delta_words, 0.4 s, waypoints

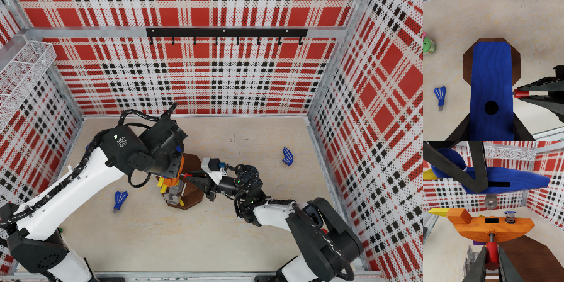R -61 657 398, -97 -3 25, 25 -1 97, 14. L -119 585 395, 12 86 49, 97 1 -24, 36. Camera 876, 0 77 64, 100 -1 0

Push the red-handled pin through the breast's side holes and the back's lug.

R right 11 near 5 tipaway 0 close 14 L close 36
